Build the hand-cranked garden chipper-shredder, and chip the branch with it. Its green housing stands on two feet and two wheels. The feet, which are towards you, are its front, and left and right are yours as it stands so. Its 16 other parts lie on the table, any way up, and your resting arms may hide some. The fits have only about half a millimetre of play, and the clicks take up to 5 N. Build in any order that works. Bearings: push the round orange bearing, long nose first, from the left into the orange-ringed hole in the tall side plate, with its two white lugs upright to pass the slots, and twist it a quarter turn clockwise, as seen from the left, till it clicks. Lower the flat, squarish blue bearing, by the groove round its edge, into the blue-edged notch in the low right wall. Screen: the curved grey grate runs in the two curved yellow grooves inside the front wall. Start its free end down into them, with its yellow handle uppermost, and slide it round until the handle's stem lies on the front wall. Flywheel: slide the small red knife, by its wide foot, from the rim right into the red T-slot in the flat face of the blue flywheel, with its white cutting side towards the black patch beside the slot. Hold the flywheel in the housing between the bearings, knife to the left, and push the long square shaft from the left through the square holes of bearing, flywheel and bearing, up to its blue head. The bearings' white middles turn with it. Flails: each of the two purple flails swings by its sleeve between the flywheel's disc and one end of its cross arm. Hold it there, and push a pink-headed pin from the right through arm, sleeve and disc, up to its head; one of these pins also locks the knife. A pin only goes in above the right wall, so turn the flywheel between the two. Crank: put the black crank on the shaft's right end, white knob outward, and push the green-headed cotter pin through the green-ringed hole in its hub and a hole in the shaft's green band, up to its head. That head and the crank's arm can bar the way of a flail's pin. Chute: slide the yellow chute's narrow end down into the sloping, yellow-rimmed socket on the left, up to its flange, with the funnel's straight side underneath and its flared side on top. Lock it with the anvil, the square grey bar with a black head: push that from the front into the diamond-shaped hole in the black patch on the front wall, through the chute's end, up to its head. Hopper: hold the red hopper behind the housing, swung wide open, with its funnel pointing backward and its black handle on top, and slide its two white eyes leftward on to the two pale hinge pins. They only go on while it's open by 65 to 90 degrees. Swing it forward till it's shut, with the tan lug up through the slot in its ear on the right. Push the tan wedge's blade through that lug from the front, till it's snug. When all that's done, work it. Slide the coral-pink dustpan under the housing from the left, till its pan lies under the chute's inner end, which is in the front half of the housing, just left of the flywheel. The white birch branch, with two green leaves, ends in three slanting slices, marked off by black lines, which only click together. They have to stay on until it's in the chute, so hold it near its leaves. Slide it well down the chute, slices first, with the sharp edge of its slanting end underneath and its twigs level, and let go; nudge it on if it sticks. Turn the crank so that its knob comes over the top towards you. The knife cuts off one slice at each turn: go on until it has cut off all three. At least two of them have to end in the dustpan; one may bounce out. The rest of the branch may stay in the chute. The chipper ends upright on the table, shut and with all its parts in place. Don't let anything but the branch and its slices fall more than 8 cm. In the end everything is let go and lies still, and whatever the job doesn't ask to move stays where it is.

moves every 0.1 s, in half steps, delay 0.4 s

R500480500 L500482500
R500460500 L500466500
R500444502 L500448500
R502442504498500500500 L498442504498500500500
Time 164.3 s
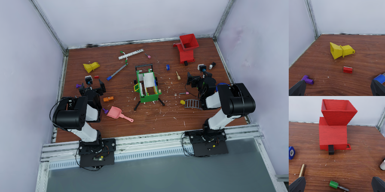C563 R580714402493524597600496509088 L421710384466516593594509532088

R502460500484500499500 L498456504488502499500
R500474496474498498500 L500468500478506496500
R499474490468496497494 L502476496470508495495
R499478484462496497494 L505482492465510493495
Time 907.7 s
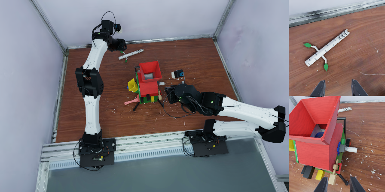C563 R530681355458553574591522535028 L468698440535579551593477472034

L493524511497494508500
L493524513497494508500
L493520511499494506500
L495514506500496504500
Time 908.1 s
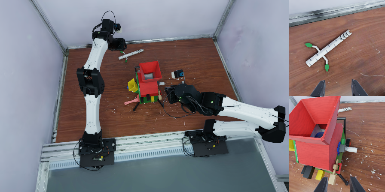C563 R530681355458553574591522535028 L468698441534580550594477473034

L498504502
hold
hold
L500496502
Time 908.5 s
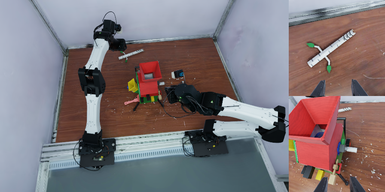C563 R530681355458553574591522535028 L467702442530581550595480476034

hold
L500496500
L500492500
L500492500
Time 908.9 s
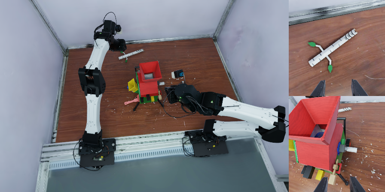C563 R530681355458553574591522535028 L467702442529581550595480477034

L500490500
L502490500
L490502501504508498500
L480514502508516497500
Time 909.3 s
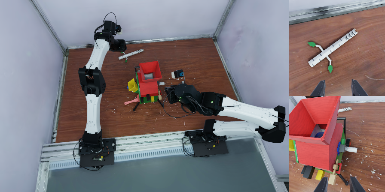C563 R530681355458553574591522535028 L467703442529581550595480477034

L464532501515528493500
L447530505525536492500
L435518512537540491500
L436508518545544490500
L450502520551548491505
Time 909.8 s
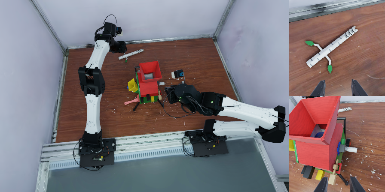C563 R530681355458553574591522535028 L466709441533582547594479472034

L460502518553550491505
L474502520553550493500
L484504521553548493500
L500514524549548494500
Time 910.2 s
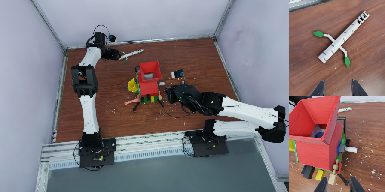C563 R530681355458553574591522535028 L453720440544576548587478456036

L512536521543548494500
L515544511527538494500
L521538512522532496500
L521516516520528496500
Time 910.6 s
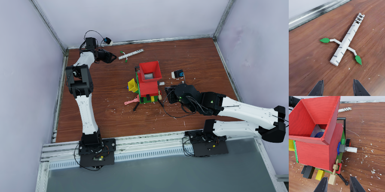C563 R530681355458553574591522535028 L448720443556562555576489436038

L520504520522524496500
L517506514516520495500
L517518508509516495500
L515522507505512494500
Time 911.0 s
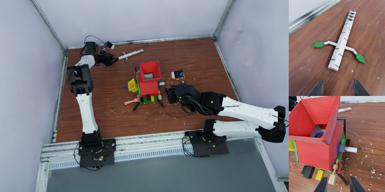C563 R530681355458553574591522535028 L451726444565556552565495424038

L517524510502508496500
L519524508502508496500
L521522508502508496500
L520518506500508496500
